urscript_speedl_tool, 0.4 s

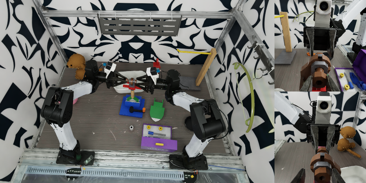R 5 656 513, -99 0 14, 14 0 99, 38. L -67 664 530, 98 0 -18, -18 -3 -98, 22. Camera 925, 0 82 57, 100 0 0

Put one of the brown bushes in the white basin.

speedl(in_tool([0.001, -0.001, 0.003, 0.01, 0.00, 0.00]), a=5) # right
rq_move(149) # right
speedl(in_tool([-0.017, -0.017, -0.052, 0.29, -0.08, -0.19]), a=5) # left
rq_move(255) # left
